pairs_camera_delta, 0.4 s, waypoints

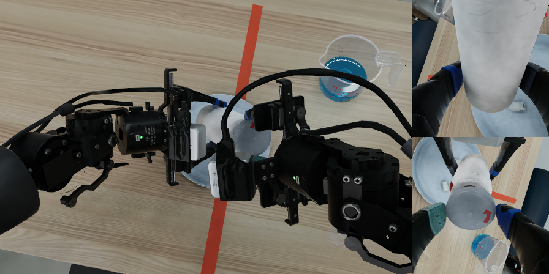R 61 3 529, -38 -23 89, -11 -95 -29, 50. L 20 -19 626, 89 -11 45, -1 97 24, 50. Camera 656, 0 -39 -92

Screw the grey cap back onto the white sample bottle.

R: position x=-7 y=-1 z=+12 rotation rx=-0.4 ry=-0.4 rz=-0.2 grip=-25 | L: position x=+0 y=+0 z=+0 grip=-26
